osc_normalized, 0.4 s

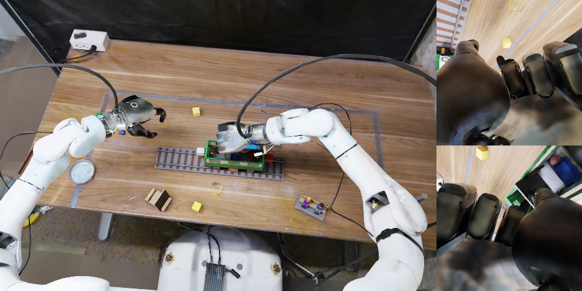R 506 22 130, 6 15 -99, -3 -99 -15, 2, tips 40 -151 237, 39 -160 236, 32 -137 144, 51 -142 133, 63 -144 118. L 551 244 160, 12 -22 -97, 95 -26 17, 37, tips -43 142 236, -44 189 236, -17 148 143, 1 156 132, 19 161 122. Camera 32 1 1135, 43 4 -90, 9 -100 0

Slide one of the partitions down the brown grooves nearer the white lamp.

[0.000, -0.002, -0.079, 0.000, 0.000, 0.000, 1.00, 0.000, 0.000, 0.000, 0.000, 0.000, 0.000, 0.000, 0.000, 0.000, 0.000, 0.000, 0.000, 0.000, 0.000, 0.000, 0.000, 0.000, 0.000, 0.000, 0.000, 0.000, 0.16, 0.000, 0.000, 0.000, 0.000, 0.000, 0.000, 0.000, 0.000, 0.000, 0.000, 0.000, 0.000, 0.000, 0.000, 0.000]
